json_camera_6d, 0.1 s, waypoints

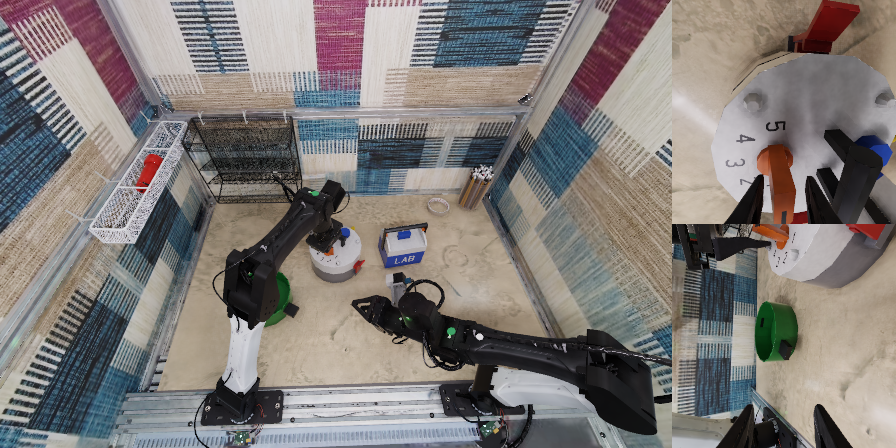R 64 217 765, -76 -12 65, 49 55 67, 42. L -23 66 903, 11 47 87, 56 -76 34, 31. Camera 882, -1 -63 -78
{"right": {"position": [0.064, 0.217, 0.765], "rotation": [0.435, -0.825, 0.360, 0.491, 0.553, 0.674], "gripper": 0.042}, "left": {"position": [-0.023, 0.066, 0.903], "rotation": [-0.823, -0.449, 0.349, 0.557, -0.758, 0.338], "gripper": 0.031}}

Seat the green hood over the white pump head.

{"right": {"position": [0.064, 0.217, 0.765], "rotation": [0.431, -0.827, 0.362, 0.496, 0.552, 0.671], "gripper": 0.043}, "left": {"position": [-0.024, 0.066, 0.900], "rotation": [-0.818, -0.456, 0.350, 0.564, -0.755, 0.335], "gripper": 0.032}}
